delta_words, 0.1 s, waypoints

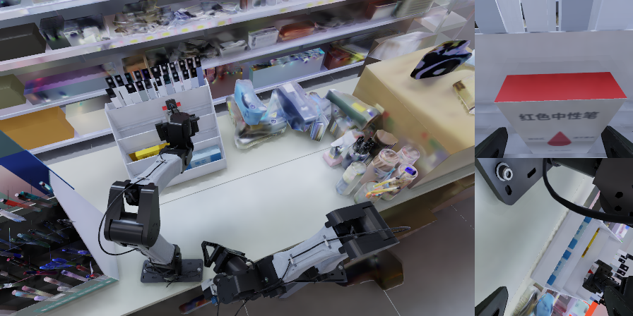R -85 781 198, -65 40 65, -54 -84 -1, 92. L -241 661 623, -35 28 89, 93 2 36, 91. Camera 886, -2 83 56, 100 2 0

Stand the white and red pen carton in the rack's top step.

R right 0 cw 1 tipleft 1 L right 21 up 41 near 51 tipaway 2 open 1
